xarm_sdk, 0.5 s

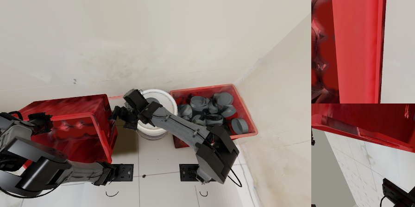R 225 191 164, -14 80 -59, -18 -60 -78, 92. L 268 581 114, 61 24 -76, 76 11 64, 18. Camera 52 5 728, 44 0 -90, 0 -100 0
right.set_servo_cartesian([225.4, 191.4, 164.3, -127.2, 13.1, 0.0])
right.set_gripper_position(850)
left.set_servo_cartesian([267.8, 581.5, 113.8, 139.6, -6.8, 103.7])
left.set_gripper_position(170)

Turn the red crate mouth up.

right.set_servo_cartesian([225.4, 191.4, 164.2, -127.2, 13.2, -0.1])
left.set_servo_cartesian([285.7, 587.7, 142.5, 138.4, -10.3, 103.1])
left.set_gripper_position(0)
